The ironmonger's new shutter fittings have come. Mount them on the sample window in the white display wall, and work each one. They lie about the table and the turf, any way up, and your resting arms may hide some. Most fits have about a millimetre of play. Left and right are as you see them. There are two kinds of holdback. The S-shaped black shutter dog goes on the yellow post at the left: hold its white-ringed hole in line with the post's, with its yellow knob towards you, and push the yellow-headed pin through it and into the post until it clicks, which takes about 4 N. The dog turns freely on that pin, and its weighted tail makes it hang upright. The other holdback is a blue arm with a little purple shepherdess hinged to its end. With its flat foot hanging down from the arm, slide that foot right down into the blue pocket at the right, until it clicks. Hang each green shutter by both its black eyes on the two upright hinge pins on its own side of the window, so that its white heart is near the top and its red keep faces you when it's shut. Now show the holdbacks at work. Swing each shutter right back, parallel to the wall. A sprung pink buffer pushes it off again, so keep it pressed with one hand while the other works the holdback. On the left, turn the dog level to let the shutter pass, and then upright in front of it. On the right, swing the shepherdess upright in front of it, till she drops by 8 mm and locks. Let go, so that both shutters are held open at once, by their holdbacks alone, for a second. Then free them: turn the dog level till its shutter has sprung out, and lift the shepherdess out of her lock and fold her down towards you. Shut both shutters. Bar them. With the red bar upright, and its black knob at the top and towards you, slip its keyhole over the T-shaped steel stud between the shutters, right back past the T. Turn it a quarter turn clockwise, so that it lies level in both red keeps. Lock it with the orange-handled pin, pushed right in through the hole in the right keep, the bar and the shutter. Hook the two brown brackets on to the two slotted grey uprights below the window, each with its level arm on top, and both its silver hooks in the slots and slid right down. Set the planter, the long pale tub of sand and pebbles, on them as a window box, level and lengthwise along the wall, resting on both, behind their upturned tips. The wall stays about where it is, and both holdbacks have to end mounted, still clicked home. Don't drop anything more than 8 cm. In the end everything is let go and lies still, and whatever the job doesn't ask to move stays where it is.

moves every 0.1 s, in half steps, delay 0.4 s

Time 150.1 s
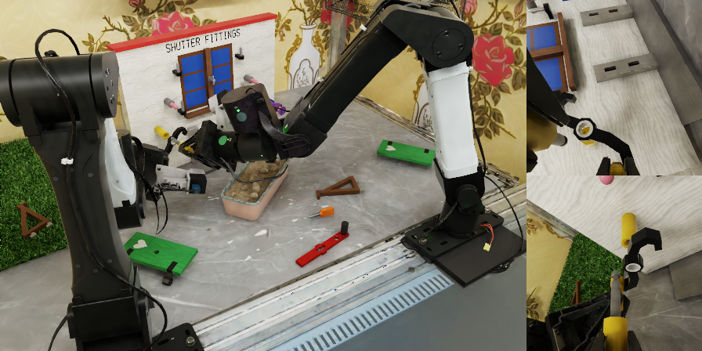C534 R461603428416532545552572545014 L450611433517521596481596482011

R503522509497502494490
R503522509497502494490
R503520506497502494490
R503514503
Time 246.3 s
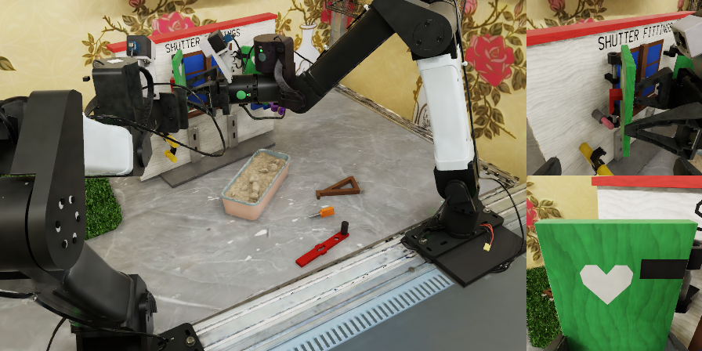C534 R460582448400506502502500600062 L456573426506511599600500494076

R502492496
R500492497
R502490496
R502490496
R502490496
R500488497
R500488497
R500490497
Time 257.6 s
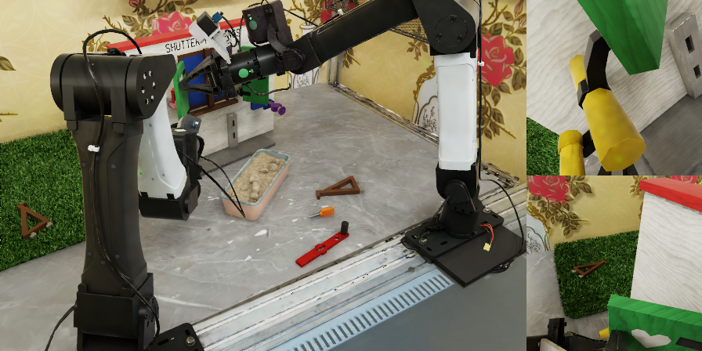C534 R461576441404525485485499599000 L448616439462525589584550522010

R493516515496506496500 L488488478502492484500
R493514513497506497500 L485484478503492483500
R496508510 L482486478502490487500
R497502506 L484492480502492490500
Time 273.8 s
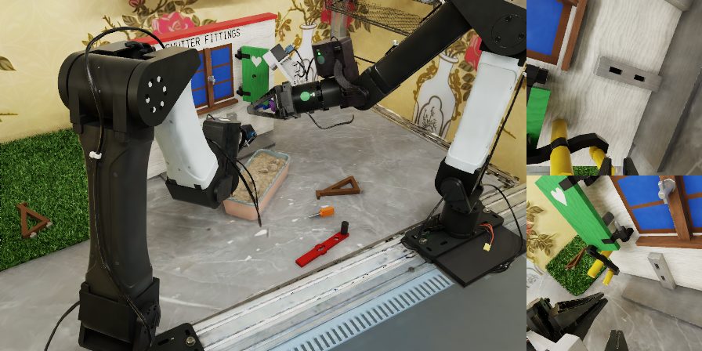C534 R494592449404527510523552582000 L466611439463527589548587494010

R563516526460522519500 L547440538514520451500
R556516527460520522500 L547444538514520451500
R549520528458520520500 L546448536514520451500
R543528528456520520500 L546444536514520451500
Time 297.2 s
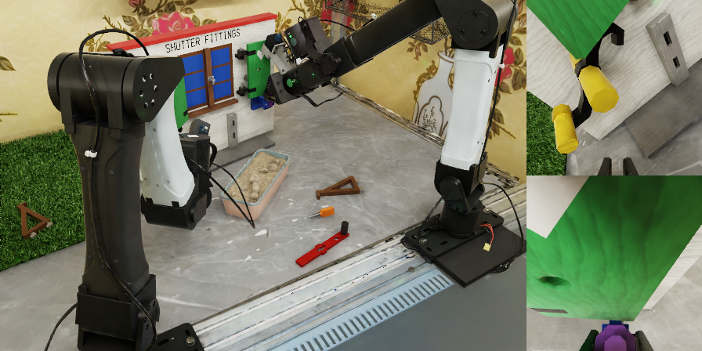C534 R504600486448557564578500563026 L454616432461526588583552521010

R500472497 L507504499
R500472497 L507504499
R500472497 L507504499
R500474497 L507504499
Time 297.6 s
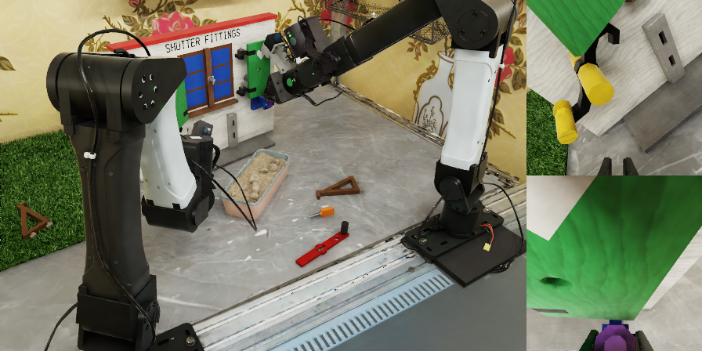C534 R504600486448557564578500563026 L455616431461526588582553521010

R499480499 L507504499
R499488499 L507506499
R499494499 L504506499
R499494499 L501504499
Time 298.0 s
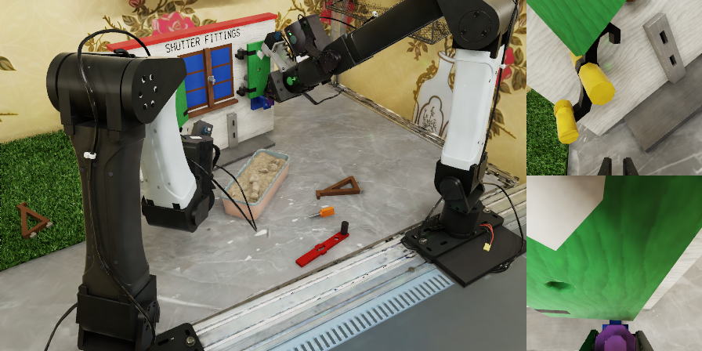C534 R504598486448556564578500563026 L455616431461526588582553521010

R499494499 L499504499
R499494499 L500504500
R499494499 L499506499
R500494500 L500504500
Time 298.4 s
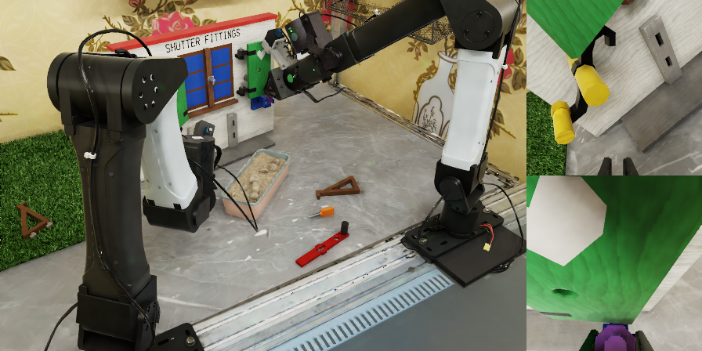C534 R504597486448556564578500563026 L456616431461526589582553521010

R500494500 L500504500
R499494499 L500506500
R500494500 L499506499
R500494500 L500504500
R499490499 L499504499
R500486500 L500504500
R500486500 L500506500
R500486500 L500504500
R499486499 L500504500
R500486500 L500504500
R500486500 L500504500
R499486501 L500504500
R499486501 L499504499
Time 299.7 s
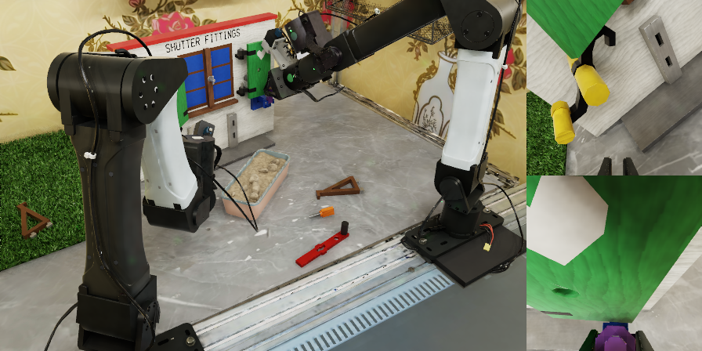C534 R504597486448557564578500563026 L456616431461526589582553521010

R499486501 L499504499
R499486501 L500504500
R499486501 L500504500
R499486501 L500504500
R499486501 L500504500
R499488501 L500504500
R497488503 L500504500
R497488503
R497488503
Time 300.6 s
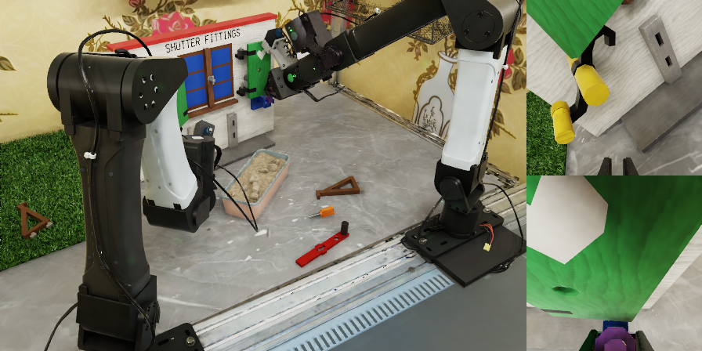C534 R504597485448557564578500563026 L456616431461526589582553521010

R496488504
R496490498517500515500
R496492496529498525500
R500496494537500533500
R502496496543500536500
R502498496544500535500
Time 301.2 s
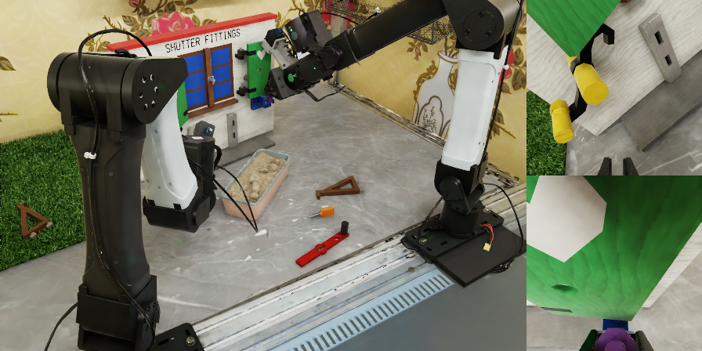C534 R505597485448557564578500563026 L456616431461526589582553520010

R502500496543502534500
R499498499535502525500
R496496501524502516500
R494494503515502510516
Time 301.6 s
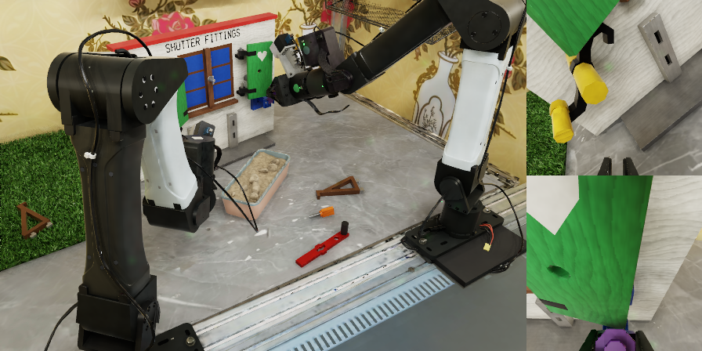C534 R506597484441540570577502564026 L456616431461526588582553520010

R494496503513500507517
R499510501508500503510
R500530497
R502542496496502493500
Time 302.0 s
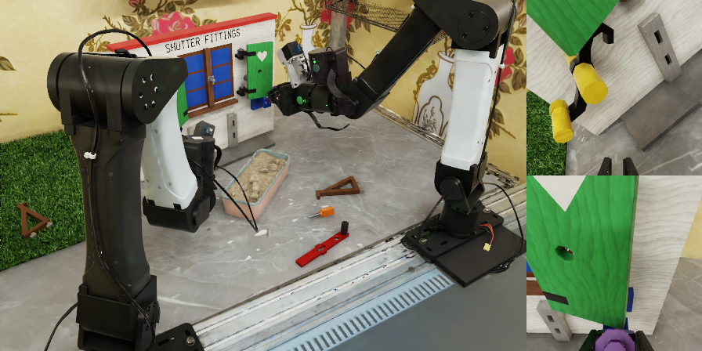C534 R506596484438523575577502564032 L456616431461526588582553520010

R502548496495502491500
R510542488495502491500
R518534478495500491500
R523524472490500490500
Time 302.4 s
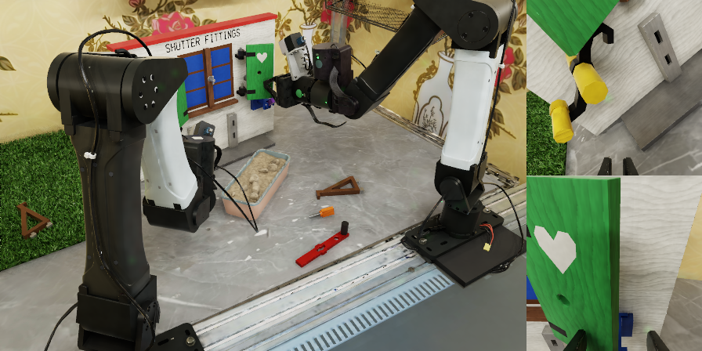C534 R505591484437515576577502564042 L456616431461526588582553520010

R526518469488500487500
R520518478482502481500
R513530485477502475500
R507550493477502475500
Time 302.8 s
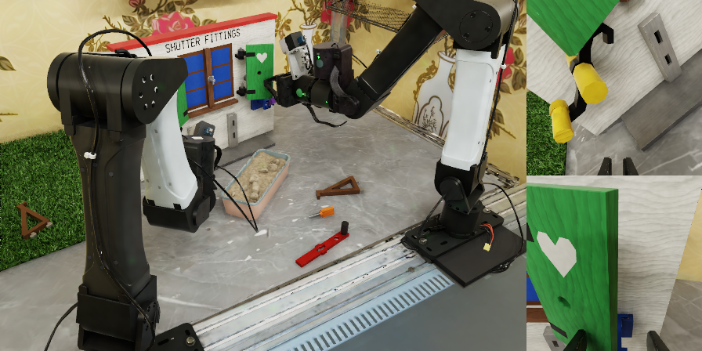C534 R506589483437514576577502564042 L456616431461526588582553520010

R503560497481502480500
R503570494483502483500
R502570496485502484500
R503562497488502487500
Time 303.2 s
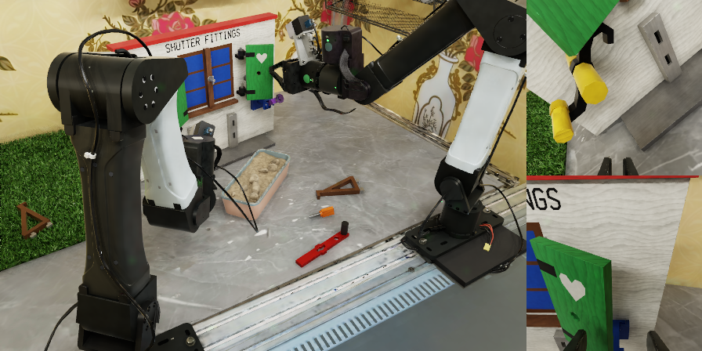C534 R509581481437515576577502564042 L456616431461526588582553520010

R500558497489502488500
R500556497489502488500
R500556497489502488500
R500554497489500488500
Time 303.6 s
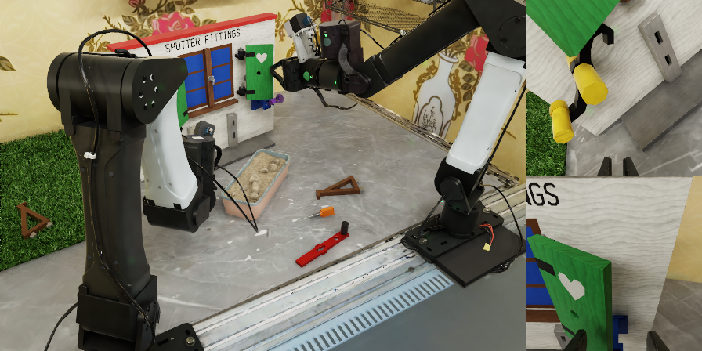C534 R509582481438519576577501563042 L456616431461526589582553520010

R500554497490500490500
R500552497490500490500
R500550497490500490500
R500550497490500490500
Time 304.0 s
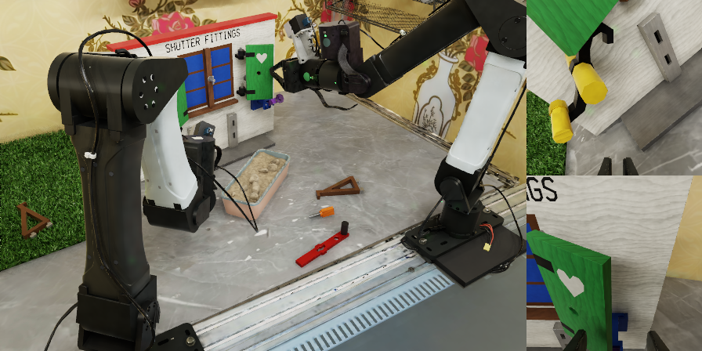C534 R509582481438520576577501563042 L456616431461526588582553520010

R500550497489500491500
R500550497492500491500
R500550497492500491500
R500548497492500491500
R500548497492500491500
R499548499492500491500
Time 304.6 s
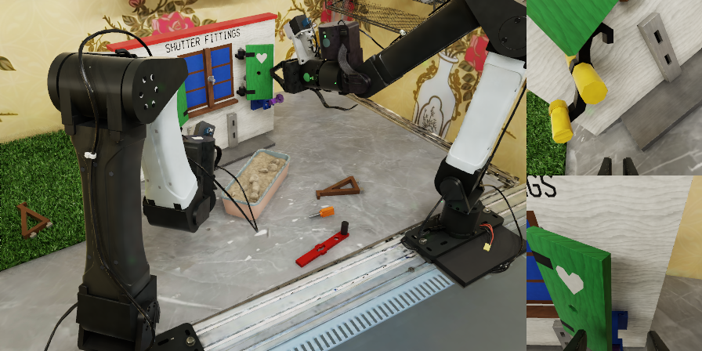C534 R509583481438521576577501563042 L456616431461526588582553520010

R499548499492500491500
R500548497492500491500
R500548497492500491500
R500500500500500500500
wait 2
R497520500
R497538500493500493500
R499540501493500493500
R499530501494500494500
R500512500497500497500
R500502500500500500500
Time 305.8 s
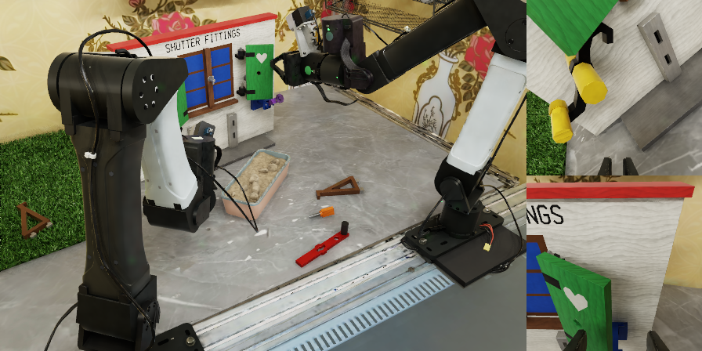C534 R509578480437517576577501563042 L456616431461526588582553520010

hold
R499508501
R499514501
R499518501
R497518500
R497518500
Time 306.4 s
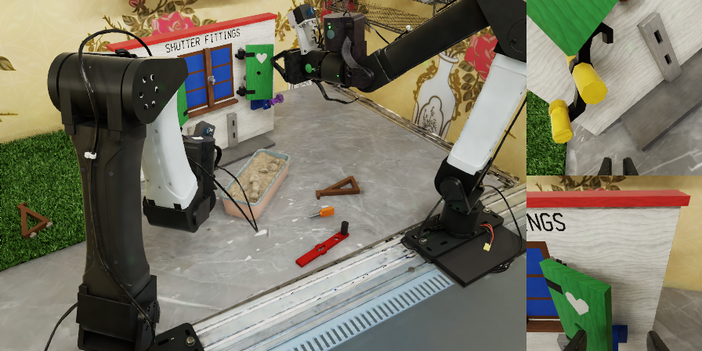C534 R509576480437515576577502563042 L456616431461526588582553520010

R497518500
R499518501
R499518501
R499518501
R497518500
R497518500
R497518500
R499518501
R499536496492500491467
R500554489488500487467
R500570489485500484483
R502584490483500483500
R502592496486502486500
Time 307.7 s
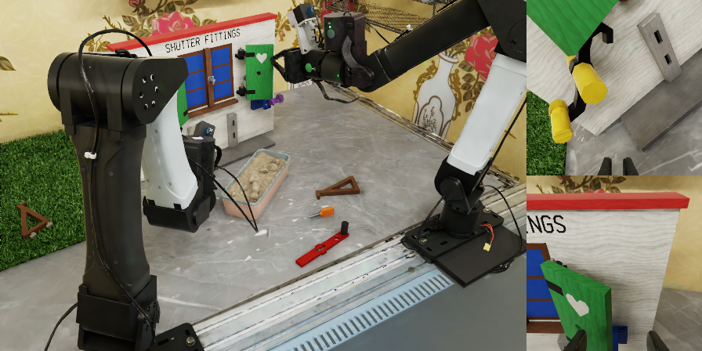C534 R509576480437515576577502563034 L456616431461526588582553520010

R503604500486502486500
R503610500488502487500
R504598499489502491500
R504582496493502496500
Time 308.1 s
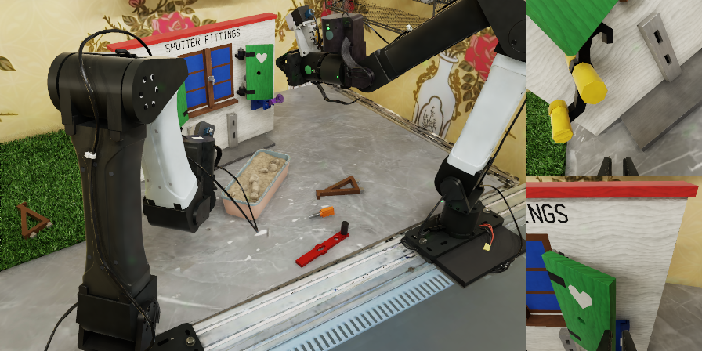C534 R509578480437518576577501564008 L456616431461526588582553520010

R504574496494502497500
R507574493494502497500
R507576490496502496500
R510576488494500494500
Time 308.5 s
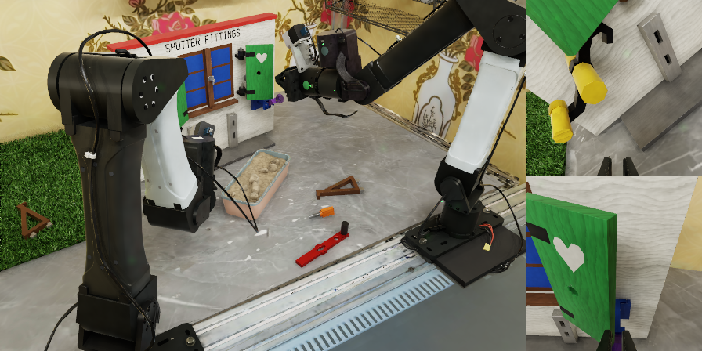C534 R509588480438524575577500564008 L456616431461526588582553520010

R512574486494502494500
R510562488496502496500
R509560489493502493500
R513544485492500491500
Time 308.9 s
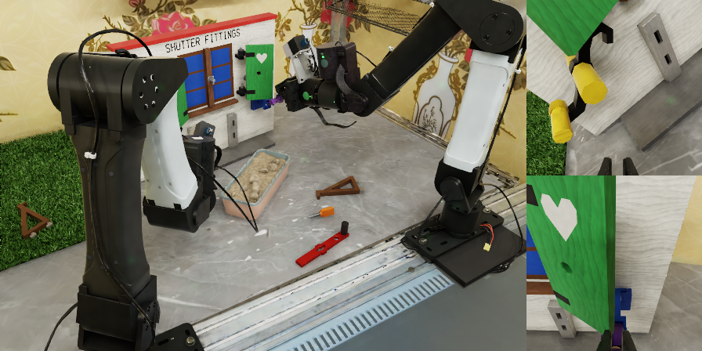C534 R509594480438523575577501564008 L456616431461526588582553520010

R518530478490500490500
R519516476489500488500
R519500476490500490500
R515494483490502490500
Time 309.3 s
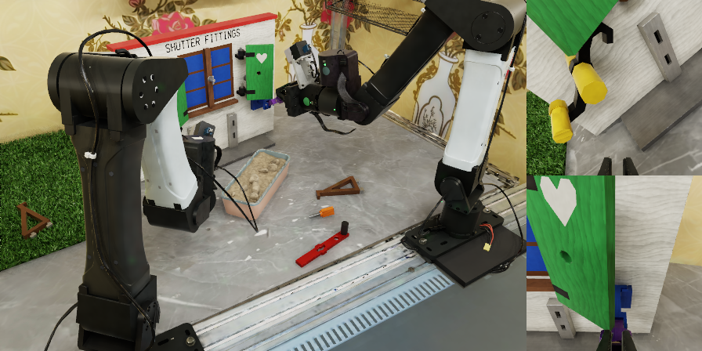C534 R509595479438520576577501563008 L456616431461526588582553520010

R510498490489502488500
R504512496489502488500
R503522497490502490500
R504534496490502490500
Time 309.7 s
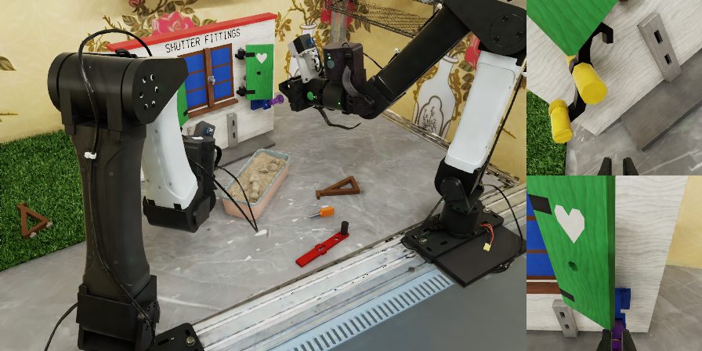C534 R511590477437520575577501564008 L456616431461526588582553520010

R504536496492502491500
R503530497492502494500
R503526497493502496500
R503526497493502496500
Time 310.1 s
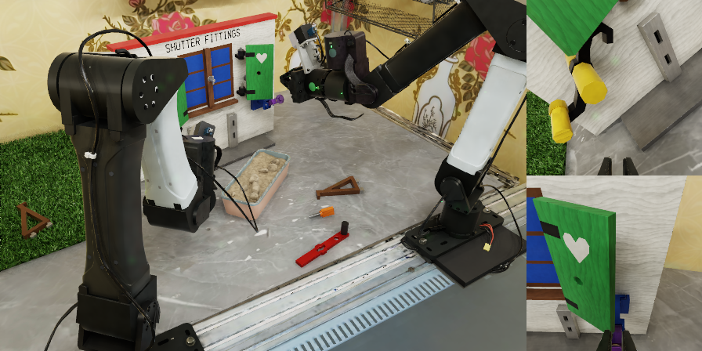C534 R512587477438522575577501564008 L456616431461526588582553520010

R503524497496502496500
R501524499496502496500
R501524499496502496500
R503524497496502496500
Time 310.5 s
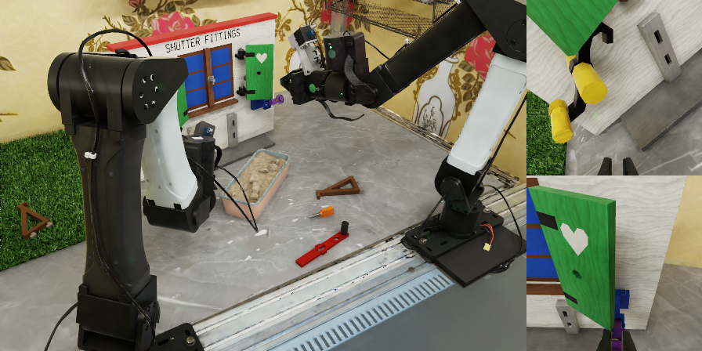C534 R512588477438523575577501564008 L456616431461526588582553520010

R501524499496502496500
R501524499496502496500
R503524497496502496500
R501524499496502496500
R501524499496502496500
R501524499496502496500
R497530508496502496500
R491536517496502496500
R488544520496502496500
R488546520
R491544514
R493542510
R497534506
R503536503
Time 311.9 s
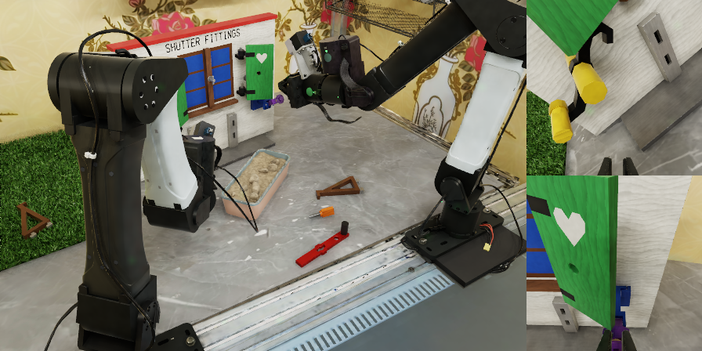C534 R510591478438526575577500564008 L456616431461526588582553520010

R506538500
R506548497
R509552497494500494500
R509554495493500493500
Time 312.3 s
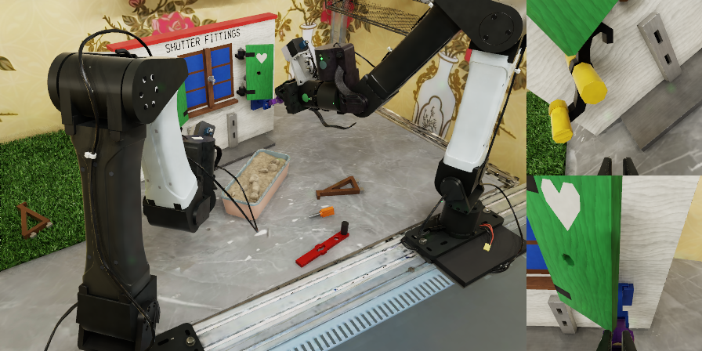C534 R509594479438525575577500564008 L456616431461526588582553520010

R510552493494500494500
R510556493494500494500
R510556490493500493500
R509550492493500493500
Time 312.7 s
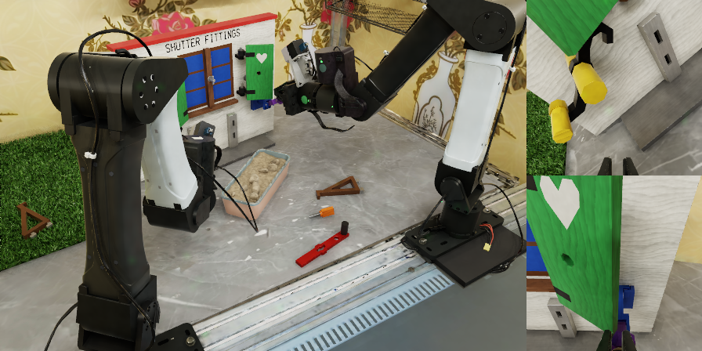C534 R508595480438523575577501564008 L456616431461526588582553520010

R509542495494500494500
R509540495494500494500
R509542495493500493500
R509544492493500493500
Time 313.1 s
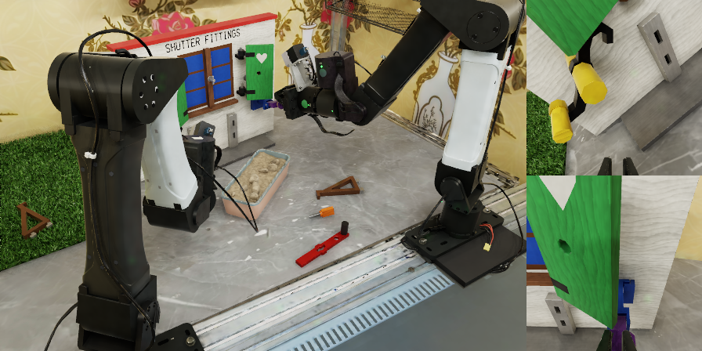C534 R509597479438523575577501564008 L456616431461526588582553520010

R510544493493500493500
R510544493493500493500
R510544493493500493500
R509544492493500493500
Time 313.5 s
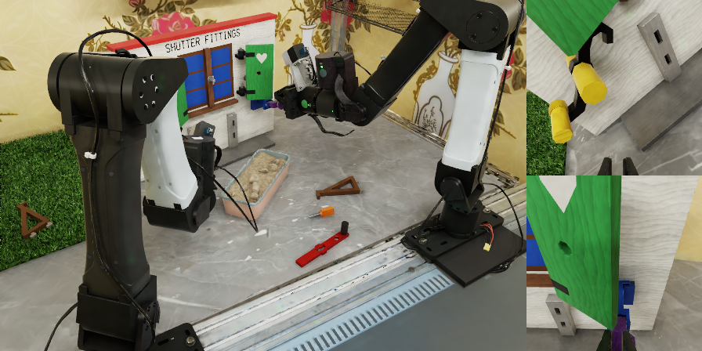C534 R508597479438522575577501564008 L456616431461526588582553520010

R507544493492500491500
R509544495492500491500
R509544495492500491500
R509544495492500491500
R507544493492500491500
R509544495492500491500
R500500500500500500500
hold
hold
hold
hold
R500500500
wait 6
R501508499
R501514499
R504518499
R504524499
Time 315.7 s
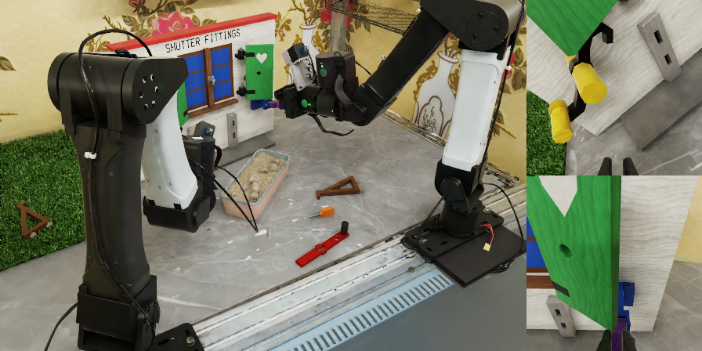C534 R508597479438521575577501564008 L456616431461526588582553520010

R504526499
R504536496
R506546494
R507544493
R509542495
